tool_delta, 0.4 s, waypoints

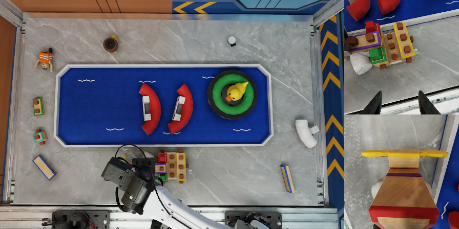R -83 780 -108, -5 100 7, -2 -7 100, 31. L 4 760 -221, 14 75 64, 97 1 -23, 52. Camera 860, 1 100 10, 100 -1 0

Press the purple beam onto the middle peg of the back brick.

R502500526508495500469 L500500500500500500501
